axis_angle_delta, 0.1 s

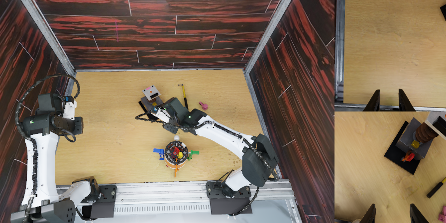R 296 -33 150, 44 34 -83, 85 -47 26, 44. L 231 339 238, 40 1 -92, 6 -100 2, 27. Camera -108 -8 936, 50 -3 -86, -3 -100 1

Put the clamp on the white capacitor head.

right position: 3.3 0.1 -0.4; rotation: 0.99 -0.06 -0.13 9.1; gripper: 5.0
left position: -0.1 0.4 -0.8; rotation: 0.48 0.70 0.53 2.1
